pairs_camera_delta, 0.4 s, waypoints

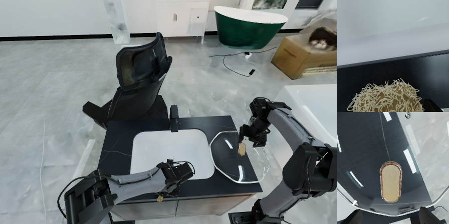R 388 152 766, -2 67 74, 93 29 -24, 66. L -5 359 723, -1 55 83, 99 9 -5, 68. Camera 808, 0 -66 -75

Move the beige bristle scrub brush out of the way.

R: position x=+2 y=+5 z=+7 rotation rx=+0.1 ry=+1.7 rz=+0.2 grip=-1 | L: position x=+4 y=-3 z=+11 rotation rx=+3.0 ry=-0.2 rz=-2.1 grip=-4
